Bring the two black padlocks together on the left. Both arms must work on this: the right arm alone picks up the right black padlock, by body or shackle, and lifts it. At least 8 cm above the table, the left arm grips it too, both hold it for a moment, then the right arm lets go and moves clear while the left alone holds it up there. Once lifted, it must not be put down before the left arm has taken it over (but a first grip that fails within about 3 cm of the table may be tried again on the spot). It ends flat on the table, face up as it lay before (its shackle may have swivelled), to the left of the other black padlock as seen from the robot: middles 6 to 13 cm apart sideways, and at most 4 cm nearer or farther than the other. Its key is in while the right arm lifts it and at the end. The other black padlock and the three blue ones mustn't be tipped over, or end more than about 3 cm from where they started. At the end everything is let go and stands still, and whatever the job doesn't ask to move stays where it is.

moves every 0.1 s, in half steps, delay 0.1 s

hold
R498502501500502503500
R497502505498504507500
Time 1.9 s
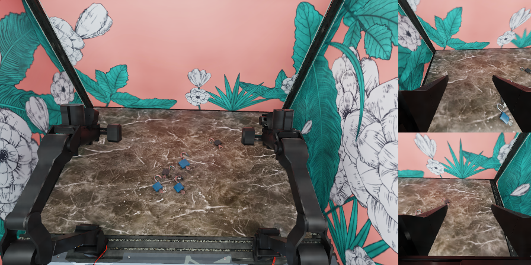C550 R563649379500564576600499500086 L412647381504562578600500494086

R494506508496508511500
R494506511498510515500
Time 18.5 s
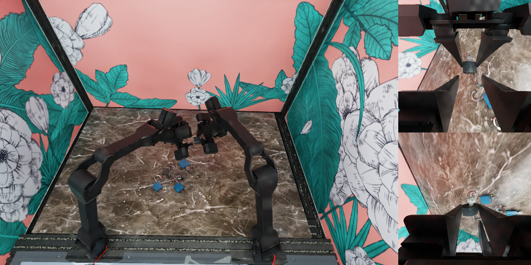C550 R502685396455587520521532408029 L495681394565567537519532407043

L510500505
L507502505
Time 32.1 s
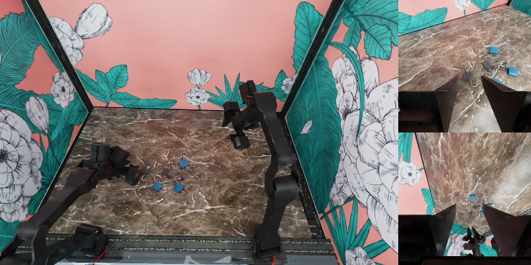C550 R528656384459588522520533408051 L434687365539570560584499446043

hold
hold
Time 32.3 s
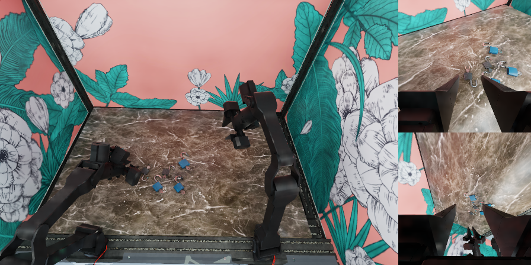C550 R528656384459588522520533408051 L434687365539570560584499446043

hold
hold
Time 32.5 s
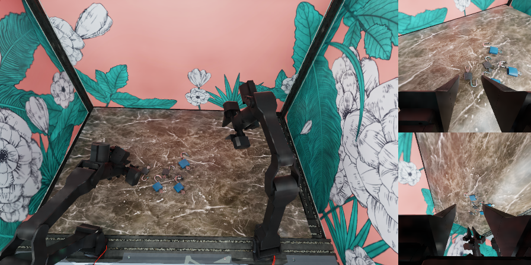C550 R528656384459588522520533408051 L434687365539570560584499446043

done
